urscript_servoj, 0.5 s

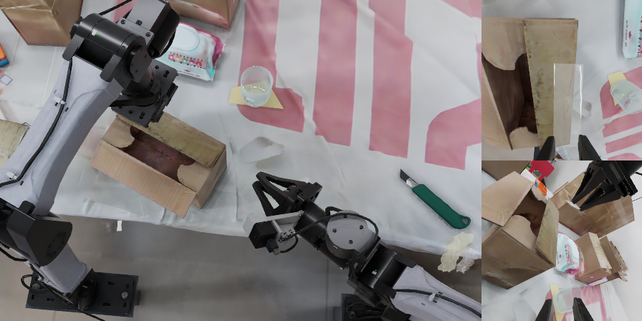R joints 55 58 22 27 3 -53, 201 -21 195, 59 79 -18, 57 -25 78, 19. L joints -24 102 111 -91 3 -91, 312 166 226, 10 -10 -99, 91 -39 13, 22. Camera -5 10 978, 30 1 -96, 8 -100 2
servoj([0.9686, 1.0142, 0.3772, 0.4688, 0.0514, -0.9205]) # right
rq_move(202) # right
servoj([-0.4158, 1.7777, 1.9407, -1.5883, 0.0594, -1.5809]) # left
rq_move(194) # left

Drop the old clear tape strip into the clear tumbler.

rq_move(199) # right
servoj([-0.3998, 1.9550, 2.1030, -1.4881, 0.2962, -1.6089]) # left
rq_move(203) # left
